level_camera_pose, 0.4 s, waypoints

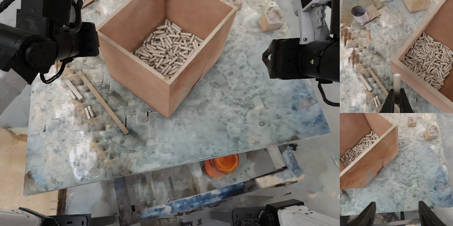R 233 398 286, -11 78 62, 99 5 11, 60. L -184 460 373, 8 73 68, 99 -11 0, 8. Camera 741, 2 93 37, 100 -2 0
R558599321489578562599505511060 L454615343508573568599489500008

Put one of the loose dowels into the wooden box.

R562607315496588547600503504060 L488609357531559574593496465000
